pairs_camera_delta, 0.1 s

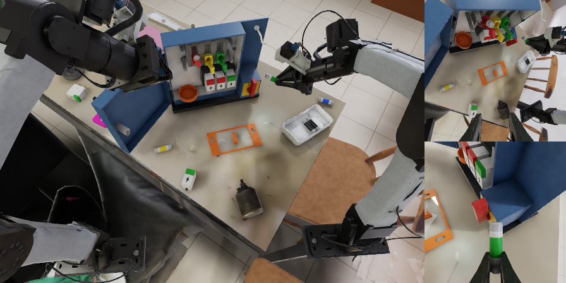R 198 -179 745, -72 6 69, 27 -89 36, 13. L -99 -124 488, 46 2 89, 88 -16 -45, 33. Camera 693, 2 -47 -88

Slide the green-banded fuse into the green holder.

R: position x=-33 y=+7 z=-46 rotation rx=+4.7 ry=-9.7 rz=-1.4 grip=-13 | L: position x=+29 y=+20 z=+25 rotation rx=-3.5 ry=+3.5 rz=-1.8 grip=-1
